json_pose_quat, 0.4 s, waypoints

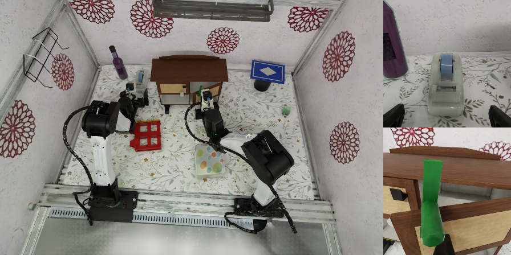R 427 -47 168, 96 27 -10, 27 -96 0, 0. L 543 289 45, 99 -3 -14, -3 -100 0, 91. Camera -122 -21 935, 46 1 -89, 5 -100 1
{"right": {"position": [0.427, -0.047, 0.168], "rotation": [0.089, -0.736, -0.102, -0.664], "gripper": 0.000}, "left": {"position": [0.543, 0.289, 0.045], "rotation": [0.010, 0.756, -0.011, 0.654], "gripper": 0.091}}

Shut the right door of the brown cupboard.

{"right": {"position": [0.441, -0.038, 0.171], "rotation": [0.072, -0.734, -0.072, -0.672]}, "left": {"rotation": [0.010, 0.757, -0.011, 0.654], "gripper": 0.092}}
